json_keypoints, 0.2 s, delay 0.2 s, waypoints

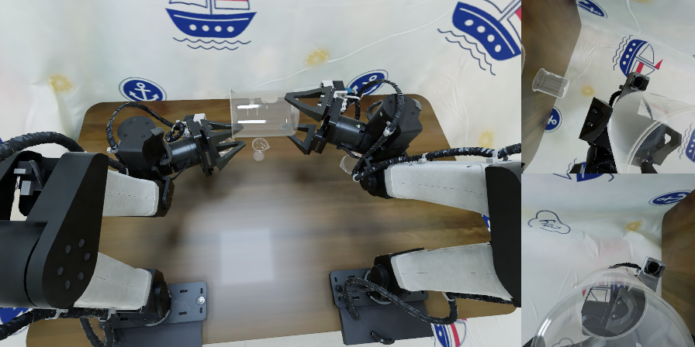R 312 -49 204, 42 91 0, 1 0 -100, 87. L 295 50 159, 35 -93 -4, 35 9 93, 37. Camera -7 50 607, 43 -8 -90, -8 -100 5
{"right": {"points": [261.5, -157.2, 203.4, 311.9, -48.4, 257.2, 312.7, -48.6, 150.1]}, "left": {"points": [252.7, 162.4, 163.9, 305.3, 52.9, 185.7, 284.9, 47.6, 132.3]}}

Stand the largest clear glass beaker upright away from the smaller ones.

{"right": {"points": [260.9, -157.3, 202.3, 311.5, -48.9, 236.8, 312.6, -48.7, 170.3]}, "left": {"points": [253.0, 161.4, 166.7, 299.2, 50.3, 172.4, 292.4, 48.3, 153.7]}}
